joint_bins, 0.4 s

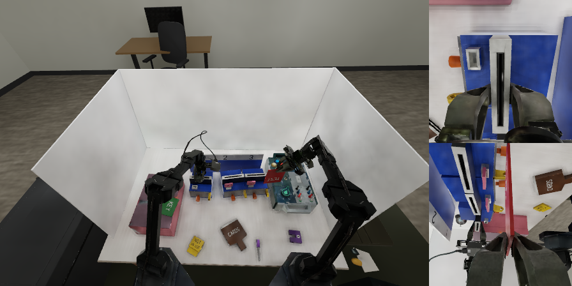R joints -12 14 -1 -143 -91 -114, 400 -233 277, -10 63 -77, -99 -16 0, 3. L joints -16 31 -3 -2 63 76, 451 157 117, -2 0 -100, 100 -4 -2, 22. Camera -123 36 1010, 69 4 -72, 3 -100 -3

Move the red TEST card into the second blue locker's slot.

128 128 128 128 128 128 0 130 129 125 129 129 131 28
